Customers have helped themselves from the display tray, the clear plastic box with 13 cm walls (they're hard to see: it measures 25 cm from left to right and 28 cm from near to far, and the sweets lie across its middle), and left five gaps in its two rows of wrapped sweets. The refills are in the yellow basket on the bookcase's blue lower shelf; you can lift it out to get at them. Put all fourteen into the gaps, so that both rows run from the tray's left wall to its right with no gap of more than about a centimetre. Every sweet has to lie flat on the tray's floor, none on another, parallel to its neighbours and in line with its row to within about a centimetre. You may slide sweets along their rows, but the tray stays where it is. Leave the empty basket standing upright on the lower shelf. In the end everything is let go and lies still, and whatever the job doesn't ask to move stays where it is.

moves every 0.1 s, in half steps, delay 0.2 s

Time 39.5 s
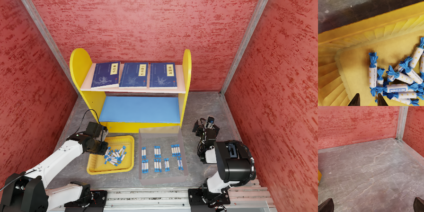C551 R568694376520523595598504479093 L417704338501596527598503483021

L508496509506504494500
L506496506504502495500
L503496503
L503494503
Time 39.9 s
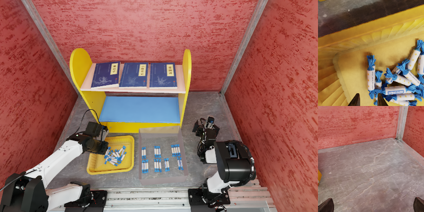C551 R568694376520523595598504479093 L418704339504596529598501482021

L501494503
L499494502
L499496502
L499496502
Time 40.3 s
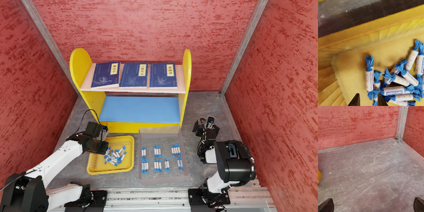C551 R568694376520523595598504479093 L419704339505596529598500481021

hold
hold
L500518500
L501534498
L499546496
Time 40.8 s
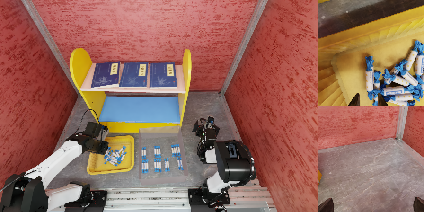C551 R568694376520523595598504479093 L419704339505595530598500481021

L500538494
L500532500
L501530503
L500534500
